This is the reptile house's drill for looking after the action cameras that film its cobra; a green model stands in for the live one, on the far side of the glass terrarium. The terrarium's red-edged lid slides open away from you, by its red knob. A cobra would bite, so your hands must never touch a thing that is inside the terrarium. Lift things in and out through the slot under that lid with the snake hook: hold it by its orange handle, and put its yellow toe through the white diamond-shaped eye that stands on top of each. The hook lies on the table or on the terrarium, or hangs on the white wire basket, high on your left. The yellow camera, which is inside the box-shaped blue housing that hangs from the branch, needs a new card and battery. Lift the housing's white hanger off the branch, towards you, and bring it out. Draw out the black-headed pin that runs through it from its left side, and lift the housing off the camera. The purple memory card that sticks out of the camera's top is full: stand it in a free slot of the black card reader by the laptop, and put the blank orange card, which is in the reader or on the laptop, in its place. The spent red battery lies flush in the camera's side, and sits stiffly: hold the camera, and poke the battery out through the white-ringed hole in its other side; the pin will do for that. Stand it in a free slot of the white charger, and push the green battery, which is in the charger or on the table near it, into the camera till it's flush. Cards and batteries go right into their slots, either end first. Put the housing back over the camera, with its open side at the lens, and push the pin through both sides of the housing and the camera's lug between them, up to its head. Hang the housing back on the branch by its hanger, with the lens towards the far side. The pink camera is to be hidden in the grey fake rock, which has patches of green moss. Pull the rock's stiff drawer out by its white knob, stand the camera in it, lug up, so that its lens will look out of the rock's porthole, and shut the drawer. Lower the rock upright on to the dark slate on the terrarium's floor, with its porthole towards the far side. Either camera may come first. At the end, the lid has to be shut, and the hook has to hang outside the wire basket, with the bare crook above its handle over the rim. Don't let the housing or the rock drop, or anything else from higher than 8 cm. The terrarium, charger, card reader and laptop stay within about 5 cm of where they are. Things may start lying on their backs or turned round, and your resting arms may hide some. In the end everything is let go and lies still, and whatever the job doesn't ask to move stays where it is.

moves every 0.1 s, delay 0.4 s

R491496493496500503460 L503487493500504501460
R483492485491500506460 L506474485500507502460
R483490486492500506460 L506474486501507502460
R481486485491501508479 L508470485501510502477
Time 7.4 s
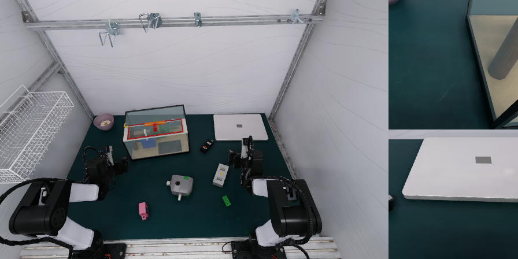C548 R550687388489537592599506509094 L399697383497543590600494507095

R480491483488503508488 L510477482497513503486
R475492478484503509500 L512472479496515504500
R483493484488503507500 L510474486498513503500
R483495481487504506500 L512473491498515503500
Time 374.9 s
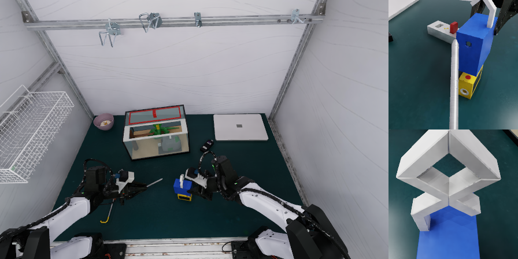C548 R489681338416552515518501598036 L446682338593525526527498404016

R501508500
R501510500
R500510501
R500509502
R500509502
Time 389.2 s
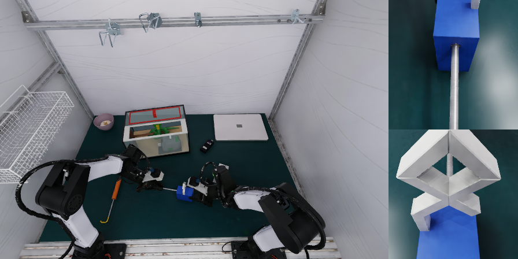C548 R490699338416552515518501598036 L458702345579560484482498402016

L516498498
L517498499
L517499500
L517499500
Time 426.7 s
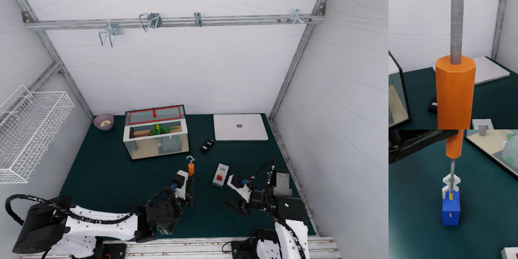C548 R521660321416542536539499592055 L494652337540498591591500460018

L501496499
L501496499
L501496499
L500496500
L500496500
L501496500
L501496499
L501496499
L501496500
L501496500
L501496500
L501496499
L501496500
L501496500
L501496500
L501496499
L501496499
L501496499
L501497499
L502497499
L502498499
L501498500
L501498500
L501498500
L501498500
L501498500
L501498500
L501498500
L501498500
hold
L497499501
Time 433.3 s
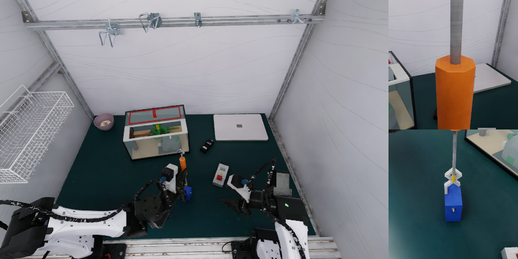C548 R521660321416542536539499592055 L487647340542496591591496458018

L498503501
L498503501
L498503501
L498503501
L498502501
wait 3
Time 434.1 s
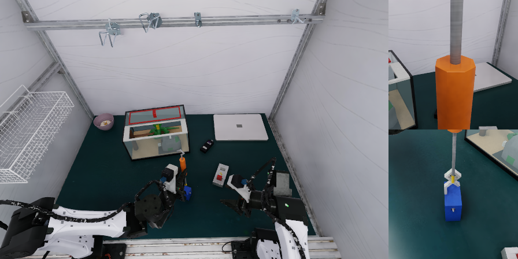C548 R521660321416542536539499592055 L487648340542497591591497458018

hold
L500496500
L500491500
L500482500
L501475501
L502467501
L503461501
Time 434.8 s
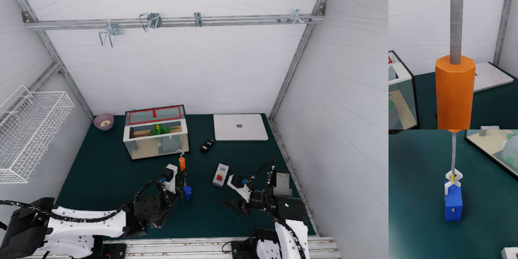C548 R521660321416542536539499592055 L486648340541497591591498459018

L502468500
L502478500
L501489500
L502493500
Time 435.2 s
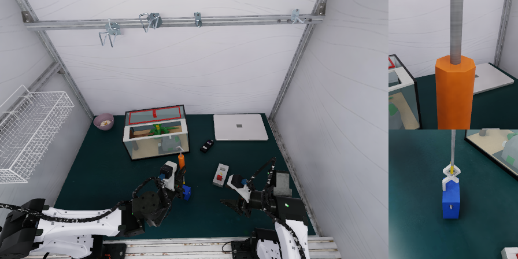C548 R521660321416542536539499592055 L486644340541498591591499459018

L502490500
L502489500
L502488500
L502488500
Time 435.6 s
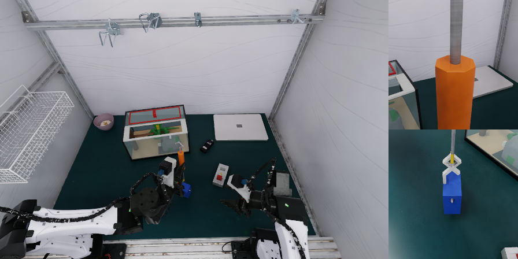C548 R521660321416542536539499592056 L486639340541498591591500459018

L502488500
L502488500
L502488500501500497490
L502488500
L501490500
L501493500
L501493500
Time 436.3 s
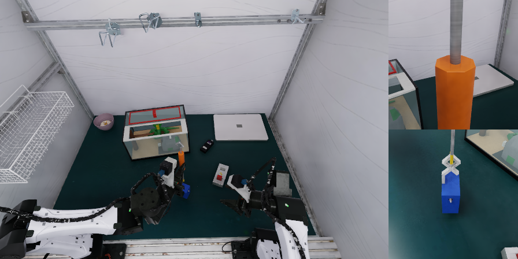C548 R521660321416542536539499592056 L486639340541498591591500459018

L501493500
L501493500
L501493500
L501493500
L501494500
L500496500
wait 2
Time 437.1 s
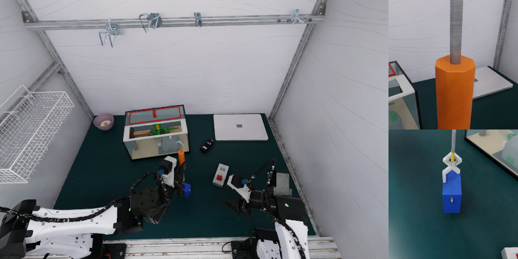C548 R521660321416542536539499592056 L486638340541498591591500459018

hold
R494499514501500501500 L499486502
R489499527502500502500 L497474504500499500490
R487500536503501502500 L491465512500497499490
R489500541503504502500 L484464518500495500490
R493498539504506502500 L483475519499495502490
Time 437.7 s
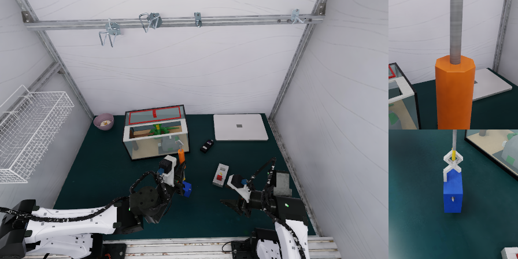C548 R521660322416541536539499592056 L486636340541497591591499459018

R492496540505505503500 L484483521498495504490
R490496543506505503500 L485488522498495505490
R488497543506504503500 L483486525498494504490
R488496542506504503500 L482483526498494503490
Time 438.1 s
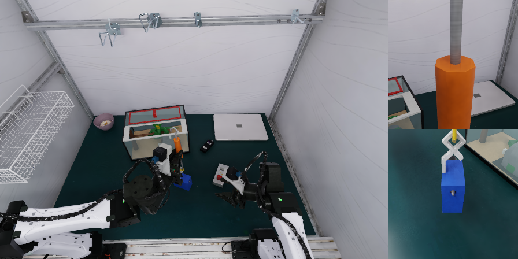C548 R517660329414539534537500593056 L483623345537494593593495463018

R491494536507504503500 L485484523499495502490
R491493534508503504500 L485485524498495503490
R490492533508503504500 L487487526498495503490
R490493531507502504500 L488489527497496504490
